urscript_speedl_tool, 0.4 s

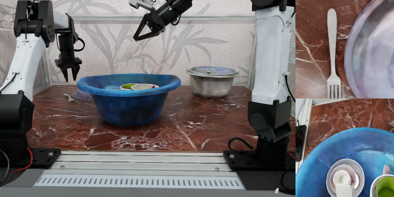R -33 19 707, -81 59 -3, 8 16 98, 11. L -354 210 947, -6 98 17, 82 -5 57, 30. Camera 303, 0 31 95, 100 0 0

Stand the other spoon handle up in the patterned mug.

speedl(in_tool([-0.097, 0.009, 0.043, 0.02, -0.03, 0.03]), a=5) # right
rq_move(255) # right
speedl(in_tool([0.051, -0.020, 0.046, 0.04, 0.09, 0.02]), a=5) # left
rq_move(169) # left
